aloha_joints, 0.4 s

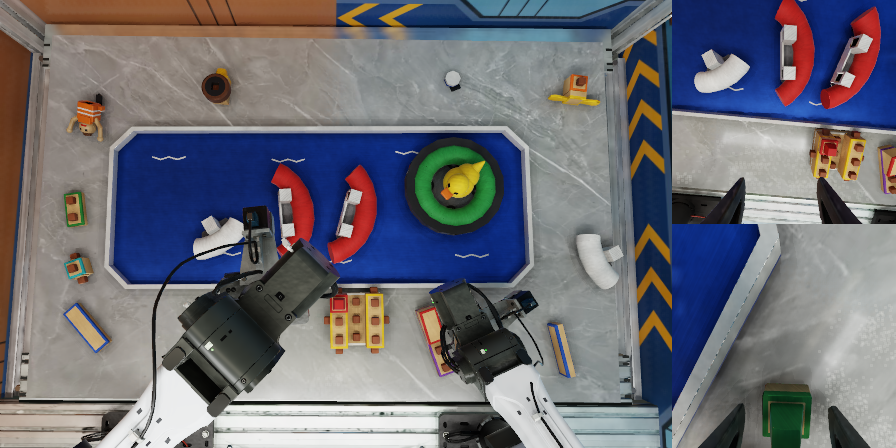R joints 25 82 40 -47 15 84, 208 -257 22, 13 -23 -96, -86 -51 0, 57. L joints -45 105 113 -90 -10 -50, 278 74 227, 22 2 -98, 11 -99 0, 53. Camera 301 -10 860, 10 -1 -100, 1 -100 1
[-0.779, 1.841, 1.980, -1.573, -0.166, -0.866, 0.57, 0.433, 1.432, 0.691, -0.820, 0.260, 1.459, 0.61]

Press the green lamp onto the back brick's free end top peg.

[-0.779, 1.841, 1.980, -1.573, -0.166, -0.866, 0.57, 0.430, 1.432, 0.703, -0.827, 0.252, 1.455, 0.61]
